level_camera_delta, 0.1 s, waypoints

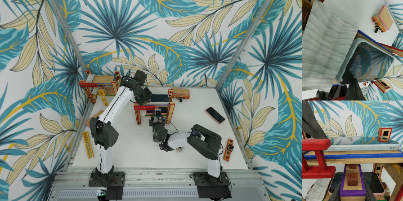R 47 720 476, -1 -1 100, 100 1 1, 31. L 0 648 515, 46 85 26, 73 -52 44, 0. Camera 896, 1 78 62, 100 -2 0

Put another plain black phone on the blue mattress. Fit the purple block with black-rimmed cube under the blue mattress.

R501499502500500500469 L498508498498500502500
